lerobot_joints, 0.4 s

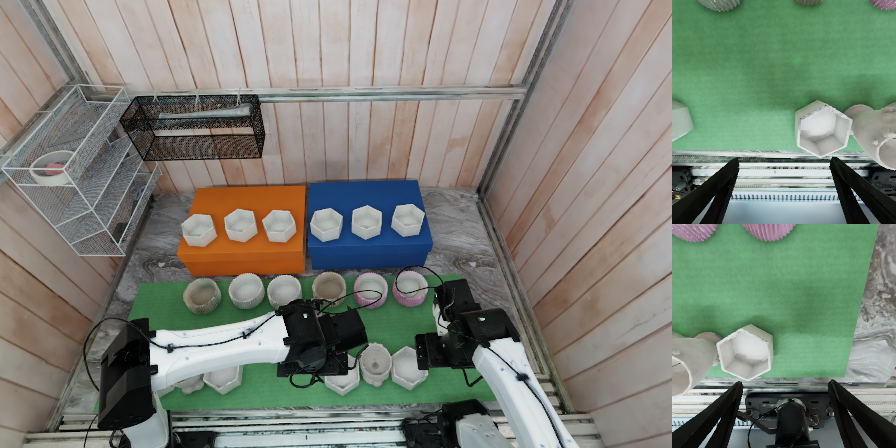R joints 8 51 43 -72 2 7, 144 -291 107, 17 0 -99, 0 -100 0, 90. L joints -71 104 84 -68 -9 -71, 139 -14 108, 17 1 -99, 0 -100 -1, 90. Camera -120 -64 885, 64 -1 -77, -3 -100 -1
{"right_j1.pos": 7.7, "right_j2.pos": 51.1, "right_j3.pos": 42.7, "right_j4.pos": -71.7, "right_j5.pos": 1.8, "right_j6.pos": 6.6, "right_grip.pos": 99, "left_j1.pos": -70.7, "left_j2.pos": 104.0, "left_j3.pos": 84.3, "left_j4.pos": -67.9, "left_j5.pos": -8.8, "left_j6.pos": -70.5, "left_grip.pos": 99}

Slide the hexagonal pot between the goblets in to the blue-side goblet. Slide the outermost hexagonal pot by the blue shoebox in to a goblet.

{"done": true}
